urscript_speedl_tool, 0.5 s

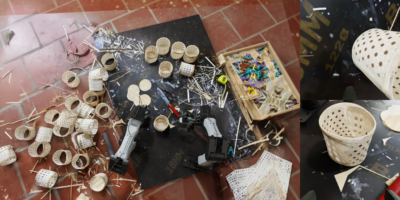R 200 1339 209, -86 50 4, 2 -5 100, 82. L -16 1328 202, 36 93 10, 93 -36 -9, 0. Camera 1423, 0 96 26, 100 0 0

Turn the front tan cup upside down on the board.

speedl(in_tool([-0.002, -0.002, 0.040, 0.01, 0.00, 0.00]), a=5) # right
rq_move(27) # right
speedl(in_tool([-0.001, -0.001, 0.002, 0.01, 0.00, -0.01]), a=5) # left
rq_move(255) # left
